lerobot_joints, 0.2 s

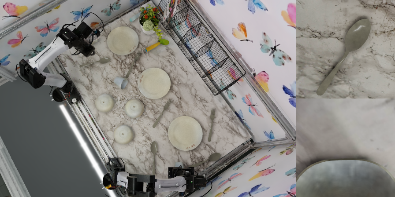R joints -36 111 74 -54 -13 89, 302 -461 39, 13 23 -97, -84 54 2, 93. L joints 13 72 69 -72 2 1, 238 362 189, 24 5 -97, 21 -98 0, 42. Camera 197 -303 1445, 13 20 -97, 84 -54 0
{"right_j1.pos": -36.2, "right_j2.pos": 111.1, "right_j3.pos": 74.1, "right_j4.pos": -54.1, "right_j5.pos": -13.4, "right_j6.pos": 88.9, "right_grip.pos": 100, "left_j1.pos": 13.4, "left_j2.pos": 72.1, "left_j3.pos": 69.0, "left_j4.pos": -72.4, "left_j5.pos": 1.6, "left_j6.pos": 1.2, "left_grip.pos": 46}

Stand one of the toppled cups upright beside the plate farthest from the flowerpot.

{"right_j1.pos": -35.5, "right_j2.pos": 111.5, "right_j3.pos": 72.6, "right_j4.pos": -51.5, "right_j5.pos": -13.5, "right_j6.pos": 89.1, "right_grip.pos": 95, "left_j1.pos": 13.4, "left_j2.pos": 72.1, "left_j3.pos": 69.0, "left_j4.pos": -72.4, "left_j5.pos": 1.6, "left_j6.pos": 1.2, "left_grip.pos": 47}
